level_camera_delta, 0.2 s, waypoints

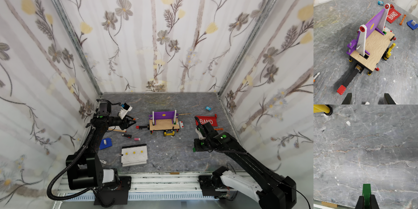R 257 776 307, -21 95 24, 98 20 8, 8. L -145 694 441, 75 54 38, 57 -25 -78, 38. Camera 893, 1 77 64, 100 -1 0

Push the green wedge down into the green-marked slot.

R445445553498514542492 L524465508461485471495
